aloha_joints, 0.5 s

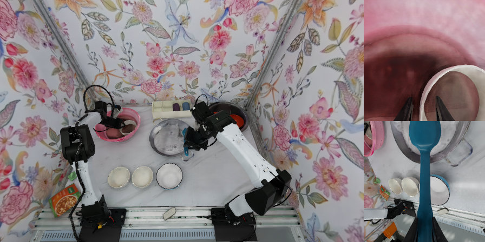R joints 31 85 92 -76 -21 49, 239 -90 260, 11 48 -87, -21 -85 -49, 19. L joints 10 130 102 -39 23 22, 526 333 51, 42 -32 -85, -33 -93 18, 30. Camera -125 -64 872, 64 0 -77, -1 -100 0
[0.177, 2.268, 1.772, -0.683, 0.396, 0.383, 0.33, 0.536, 1.484, 1.614, -1.334, -0.367, 0.852, 0.21]

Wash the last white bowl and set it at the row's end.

[0.179, 2.264, 1.759, -0.678, 0.395, 0.382, 0.32, 0.536, 1.484, 1.614, -1.334, -0.367, 0.852, 0.00]
